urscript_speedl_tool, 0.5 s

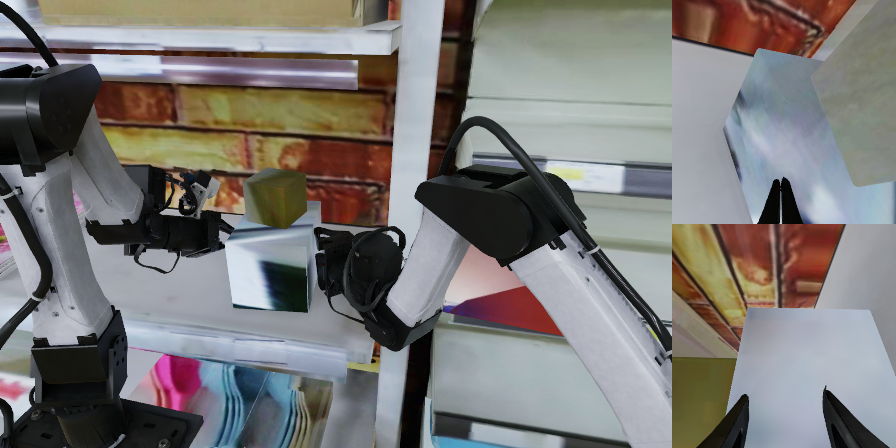R -29 387 682, -46 -2 89, 1 100 4, 51. L -183 382 699, 71 39 59, 70 -50 -51, 0. Camera 413, 0 45 89, 100 0 0

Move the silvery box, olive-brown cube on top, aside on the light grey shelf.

speedl(in_tool([-0.019, -0.067, 0.001, 0.04, -0.06, 0.00]), a=5) # right
rq_move(115) # right
speedl(in_tool([0.059, 0.030, -0.016, -0.02, 0.05, 0.06]), a=5) # left
rq_move(255) # left
